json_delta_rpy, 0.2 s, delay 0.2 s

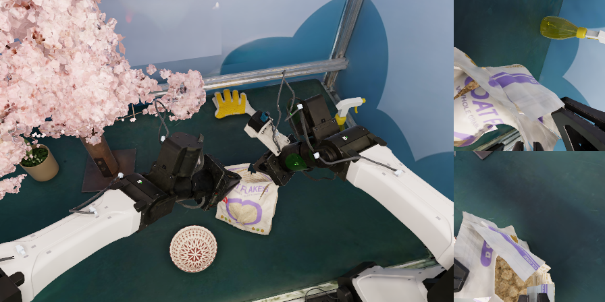R 291 -156 204, 44 50 -75, 64 -75 -12, 8. L 269 -92 202, 28 -79 -55, 31 -46 83, 9. Camera -98 11 807, 59 -14 -80, -22 -98 1

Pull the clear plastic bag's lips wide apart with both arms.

{"right": {"position": {"x": -0.7, "y": -0.1, "z": 0.4}, "rotation": {"roll": -0.8, "pitch": -0.6, "yaw": 0.1}, "grip": 0.03}, "left": {"position": {"x": 4.1, "y": -2.9, "z": -0.2}, "rotation": {"roll": 1.1, "pitch": 0.5, "yaw": 0.9}, "grip": 0.05}}
